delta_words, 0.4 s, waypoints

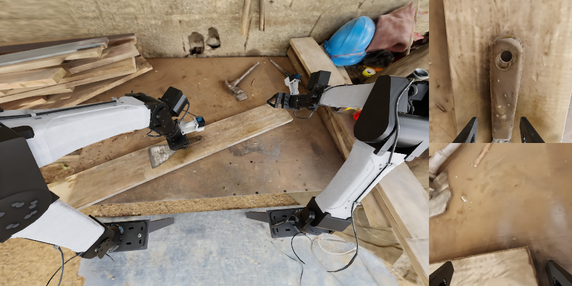R 323 530 483, -41 71 57, 91 35 22, 95. L -115 514 249, 17 98 9, 42 1 -91, 46. Camera 563, 2 90 43, 100 -3 0

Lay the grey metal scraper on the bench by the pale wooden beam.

R right 0 tipaway 0 L left 2 down 15 near 7 tipnear 2 cw 1 tipleft 1 close 18
